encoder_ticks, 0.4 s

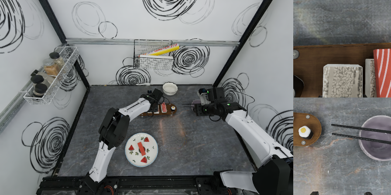R joints 6 80 67 -42 -1 0, 361 -255 189, 57 8 -82, 14 -99 0, 49. L joints -36 129 104 -41 -17 -34, 455 28 64, 49 0 -87, 3 -100 2, 36. Camera -57 67 800, 64 -2 -77, -1 -100 1
2122,2958,2807,1570,2034,2049,49,1639,3519,3230,1587,1857,1656,36

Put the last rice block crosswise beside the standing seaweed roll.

2122,2958,2807,1570,2034,2049,50,1640,3539,3218,1612,1835,1649,25
